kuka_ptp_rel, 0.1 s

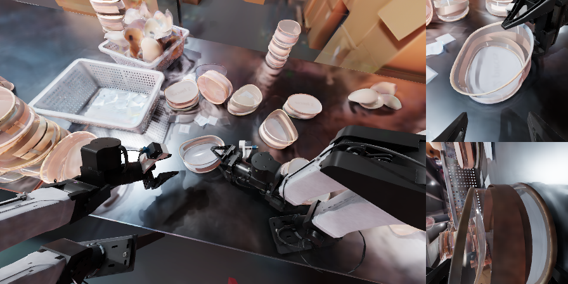R joints 42 104 10 74 -5 89, 253 -63 53, 63 69 -35, -26 -24 -94, 93. L joints -22 78 18 21 41 27, 232 97 76, 30 -82 -48, -94 -35 1, 66. Camera 59 10 530, 47 -12 -87, -12 -99 7

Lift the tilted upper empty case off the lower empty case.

R: PTP_REL {A1 0.03, A2 -4.80, A3 2.43, A4 -10.70, A5 0.07, A6 -0.28}
R: GRIP(94.4)
L: GRIP(64.3)
